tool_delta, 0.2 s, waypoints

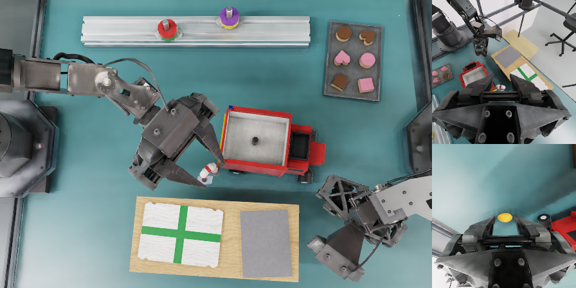R 225 778 40, 0 100 0, -79 0 61, 50. L -33 591 94, 63 59 -50, -62 0 -78, 41. Camera 796, -4 97 23, 100 4 0

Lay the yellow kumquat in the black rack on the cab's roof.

R500500500500500500476 L500500500500500500499
